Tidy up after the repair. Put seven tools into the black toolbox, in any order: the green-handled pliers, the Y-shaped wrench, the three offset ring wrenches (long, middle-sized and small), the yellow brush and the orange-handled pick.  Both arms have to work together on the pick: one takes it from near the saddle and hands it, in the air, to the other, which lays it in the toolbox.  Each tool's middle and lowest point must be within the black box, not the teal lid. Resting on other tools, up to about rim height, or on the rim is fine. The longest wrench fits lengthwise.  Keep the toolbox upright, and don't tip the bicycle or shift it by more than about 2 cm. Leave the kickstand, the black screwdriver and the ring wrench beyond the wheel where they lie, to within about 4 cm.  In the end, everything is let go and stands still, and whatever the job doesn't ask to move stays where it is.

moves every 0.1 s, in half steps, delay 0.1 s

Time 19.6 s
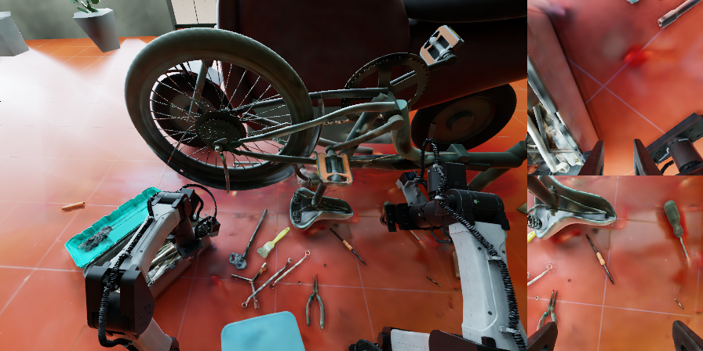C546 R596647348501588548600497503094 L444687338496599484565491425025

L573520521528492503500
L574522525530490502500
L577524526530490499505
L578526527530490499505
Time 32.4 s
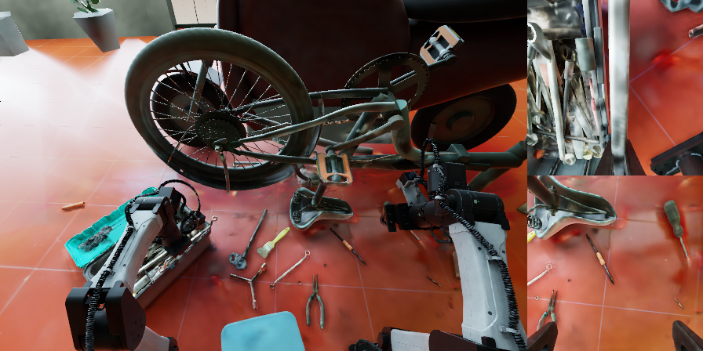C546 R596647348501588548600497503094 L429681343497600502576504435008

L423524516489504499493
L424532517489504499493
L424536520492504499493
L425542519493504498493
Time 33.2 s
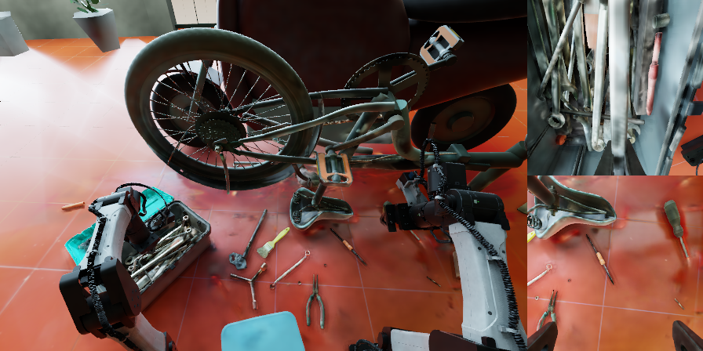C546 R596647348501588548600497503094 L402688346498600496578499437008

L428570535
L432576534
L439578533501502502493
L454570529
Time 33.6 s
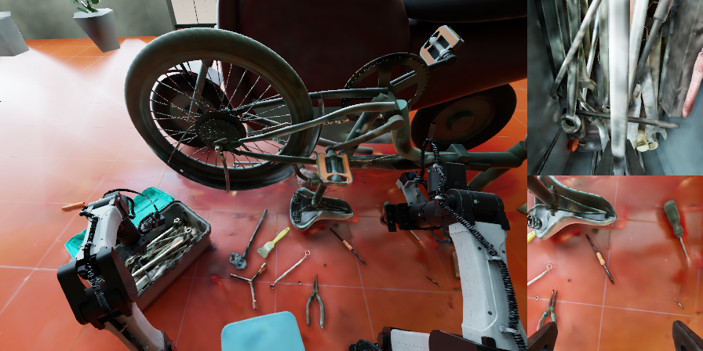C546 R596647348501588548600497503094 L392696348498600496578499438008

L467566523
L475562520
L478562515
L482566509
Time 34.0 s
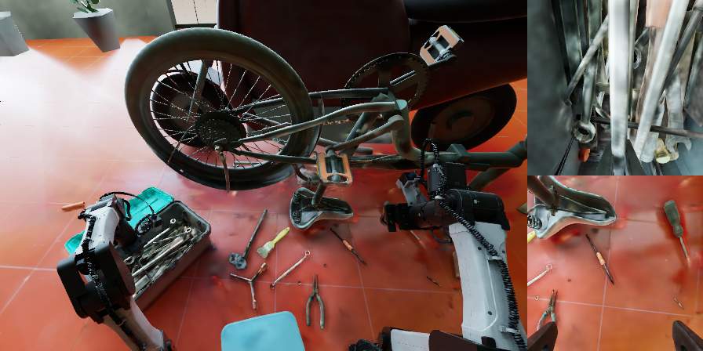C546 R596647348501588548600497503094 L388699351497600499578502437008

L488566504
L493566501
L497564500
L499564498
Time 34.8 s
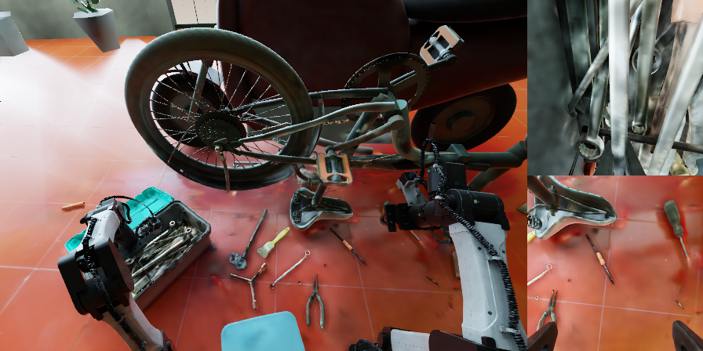C546 R596647348501588548600497503094 L386705352496600500578503437008

L503546498493500498518
L505546496492500496518
L503546495492500496515
L505542493492500496500
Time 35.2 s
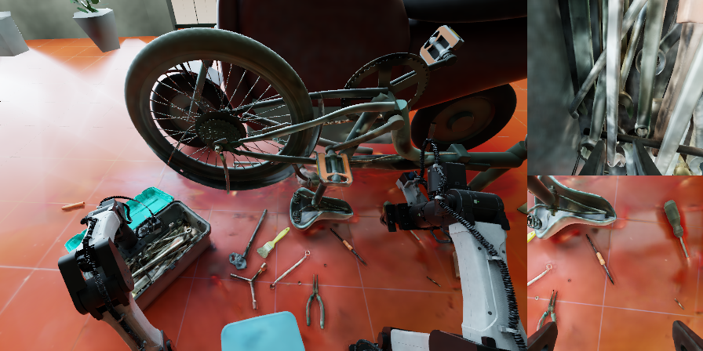C546 R596647348501588548600497503094 L386707352497600499578502437024

L505528493
L503512498
L503510498
L503510498
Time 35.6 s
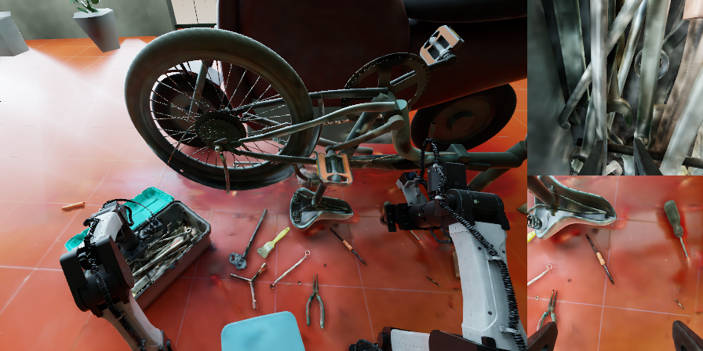C546 R596647348501588548600497503094 L386709352497600498578501437025

L503510498
L503510498
L503510498
L502510496
L502510496
L502510496
L510482497
L517454496
L541426493
L561398490499502498500
L577388490
L580380488506502501500
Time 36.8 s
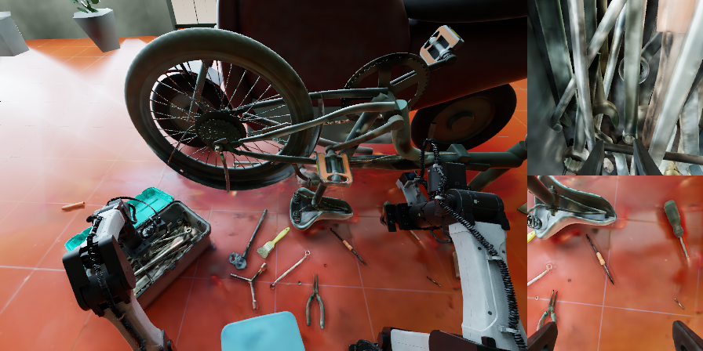C546 R596647348501588548600497503094 L392704352499600495576498435025

L582388484
L583400482
L586412480503498498500
L588418479
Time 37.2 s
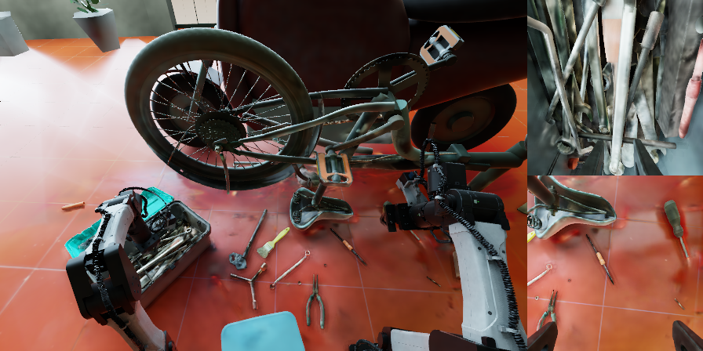C546 R596647348501588548600497503094 L404695351498600496574499432025

L589422477504496499500
L592426478506496498500
L594436474506496498500
L592444470503496498500
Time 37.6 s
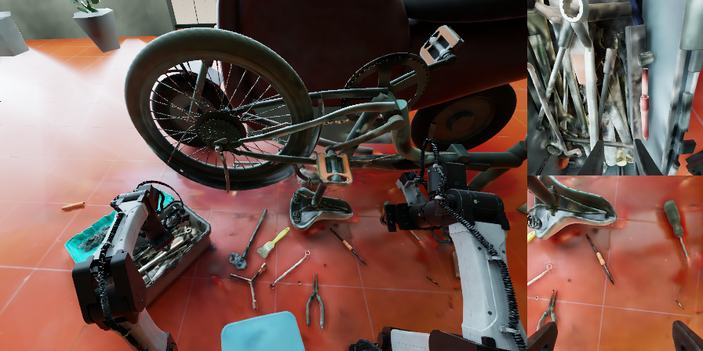C546 R596647348501588548600497503094 L418689351498600498571500430025

L592456468503494498500
L592466465500494497500
L591474463500494497500
L589476467502494499500
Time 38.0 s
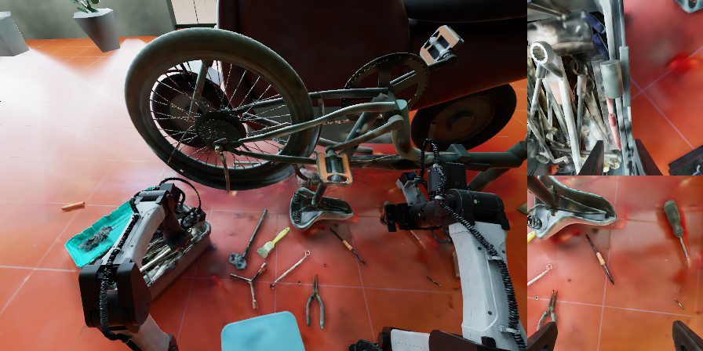C546 R596647348501588548600497503094 L433687349498600498569500428025

L587478469503494498500
L586480473506492498500
L584484477507492499500
L583486485509492498500
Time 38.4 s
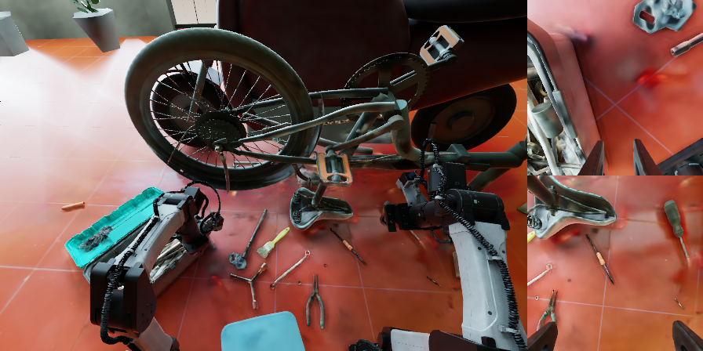C546 R596647348501588548600497503094 L449690345497600495568498426025

L582488491512494498500
L582492494510492497500
L582500494509492498500
L582506496507492499500
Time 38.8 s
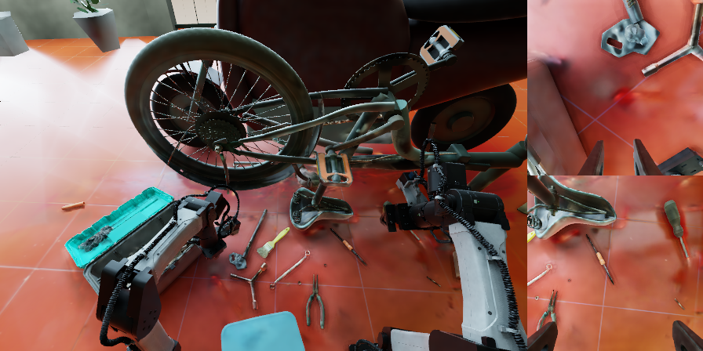C546 R596647348501588548600497503094 L462691343497600498566500425025

L583514498504494499505
L582516501504494499505
L583512505507494499500
L586508508509494498500
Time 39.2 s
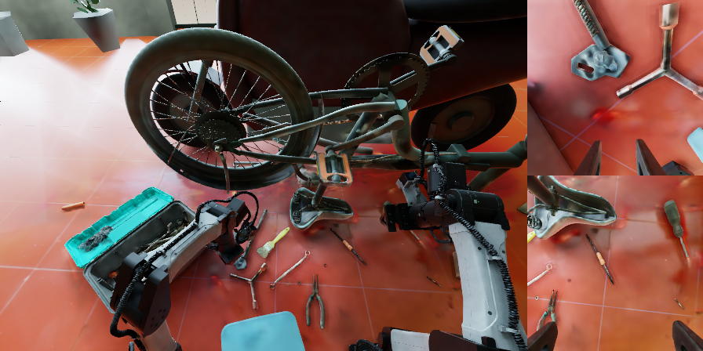C546 R596647348501588548600497503094 L475697340495600494565499424029

L590502513512494496500
L591500517512494496500
L591500517512494496500
L592502516510494497500
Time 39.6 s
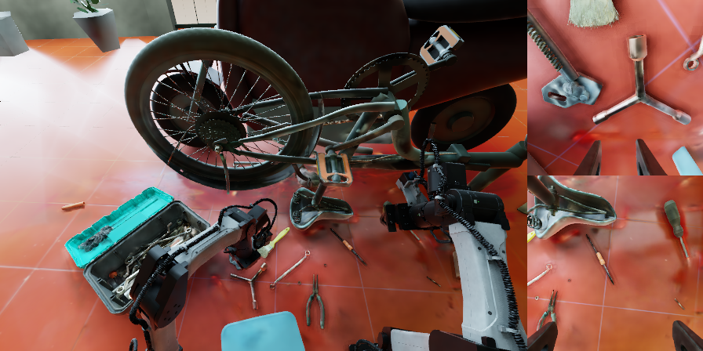C546 R596647348501588548600497503094 L486702340495600495564499423029

L591504512509496495500
L591504512509496495500
L591504512509496495500
L591504512509496495500
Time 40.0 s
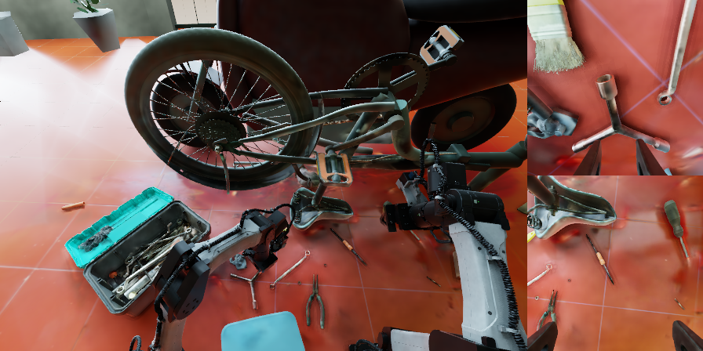C546 R596647348501588548600497503094 L501707339494600495563500422029

L566494512509496495500
L560492511507496497500
L554490510507494497500
L557490511506496498500
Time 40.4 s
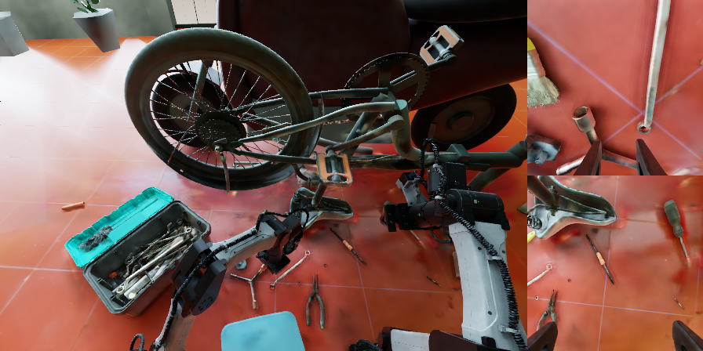C546 R596647348501588548600497503094 L509710340495600497563500422029

L542490502
L534488501
L526486500
L524484498
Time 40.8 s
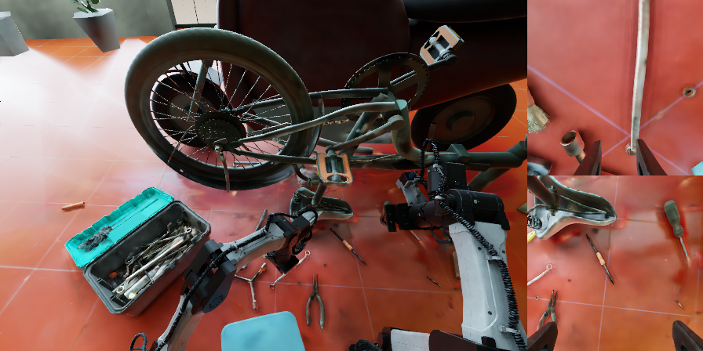C546 R596647348501588548600497503094 L516712341497600498563500422029

L522486495
L519486495
L516484495
L517484496
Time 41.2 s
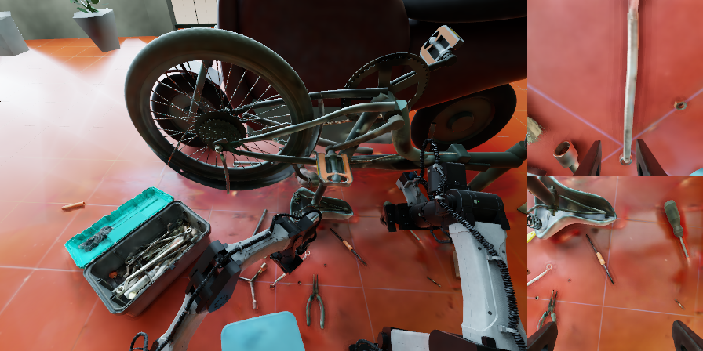C546 R596647348501588548600497503094 L519713341497600498563500422029

L513482494
L509482495
L503480495
L502478496
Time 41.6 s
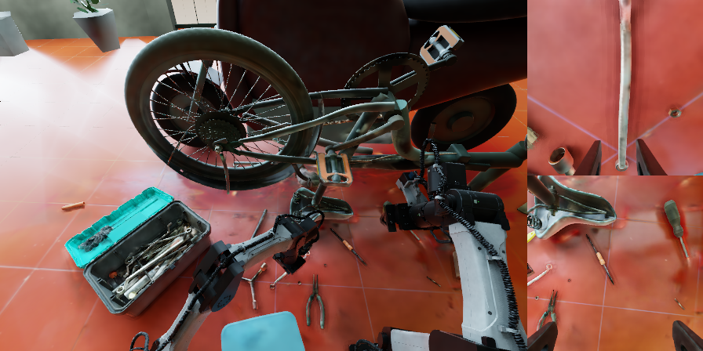C546 R596647348501588548600497503094 L520714341497600498563500422029

L502478496
L502478496
L502482496
L498490497
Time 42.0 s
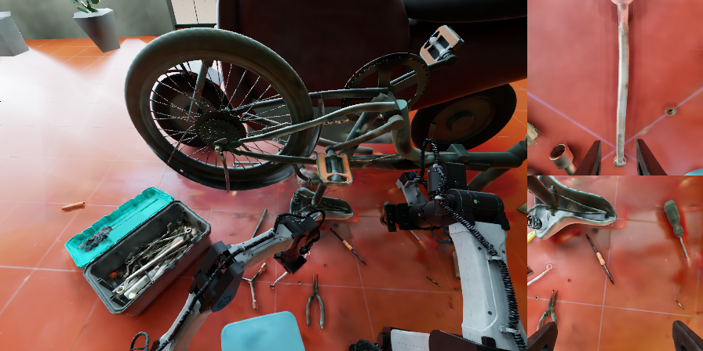C546 R596647348501588548600497503094 L521712340497600498563500423029

L496496498
L496498501
hold
L500498503
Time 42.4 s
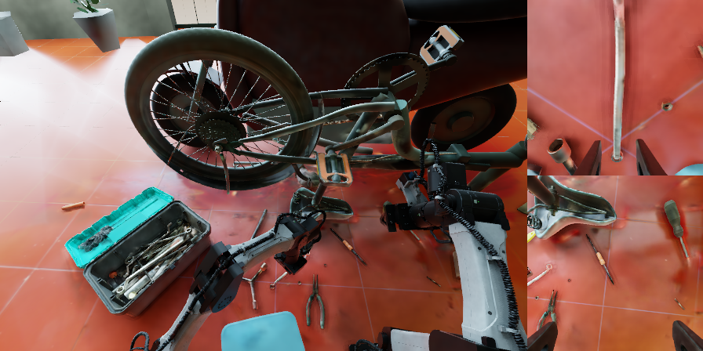C546 R596647348501588548600497503094 L520712340495600497564501423029

L501498504
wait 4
L502504503500502497500
L504510505
L507512505
L508518507
L509522508500504500500
L510522510
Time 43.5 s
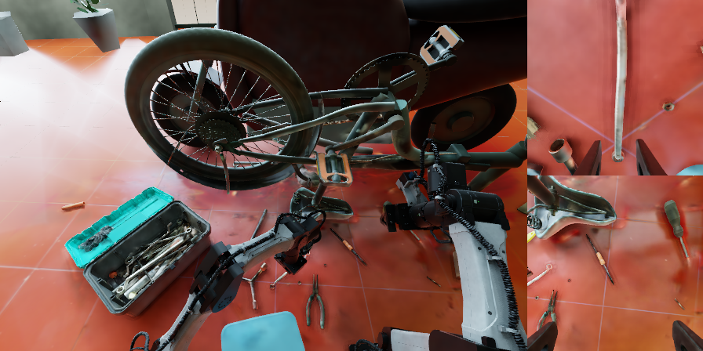C546 R596647348501588548600497503094 L521713340495600497564501423029

L510524510
L508522507
L506522508
L508526507
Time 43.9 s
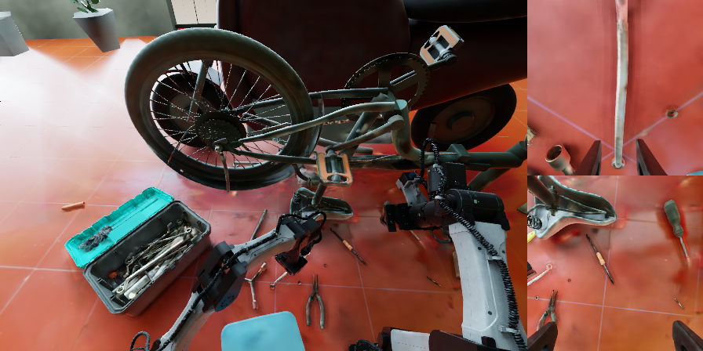C546 R596647348501588548600497503094 L521714341494600497564501423029

L505532506
L504536505
L501540502
L500542500
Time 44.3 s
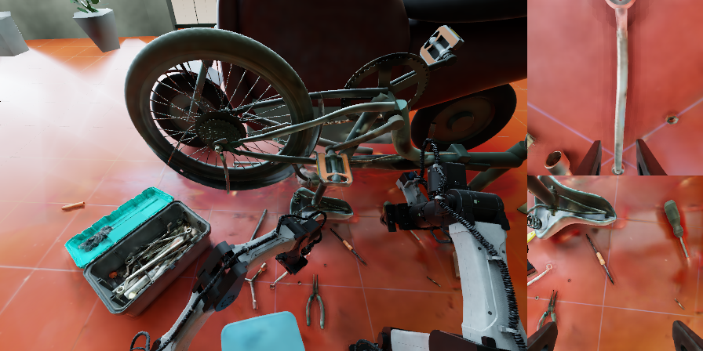C546 R596647348501588548600497503094 L522716341495600498564501423029

L498540501
L500540500
L501540502
L500540500
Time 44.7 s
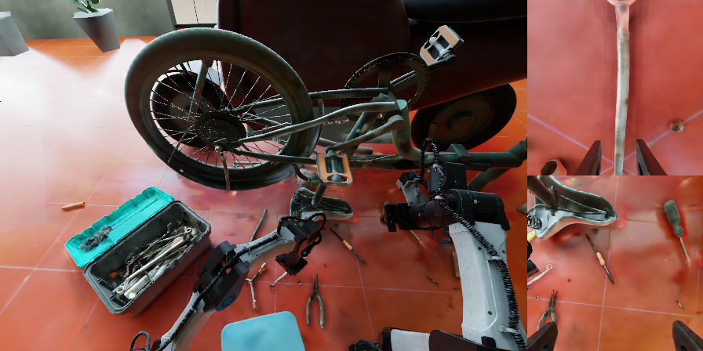C546 R596647348501588548600497503094 L522718341495600498564501423029

L498542501
L497542500
L498540501
L500542500
